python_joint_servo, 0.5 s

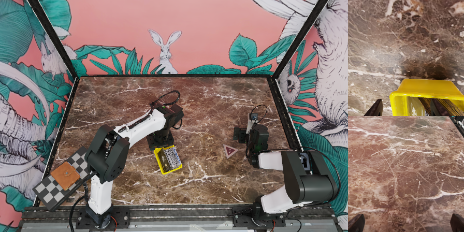R joints 1 91 23 38 9 -3, 379 -325 49, 86 -14 -50, -9 -99 11, 95. L joints -39 115 88 -71 -4 -58, 277 96 58, -6 14 -99, 31 -94 -15, 54. Camera -93 42 893, 54 -2 -84, -1 -100 1
right.servo_j([0.022, 1.580, 0.394, 0.666, 0.149, -0.044])
right.gripper.move(0.095)
left.servo_j([-0.685, 2.003, 1.540, -1.236, -0.078, -1.012])
left.gripper.move(0.054)

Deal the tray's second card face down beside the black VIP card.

left.servo_j([-0.688, 2.005, 1.545, -1.245, -0.065, -1.050])
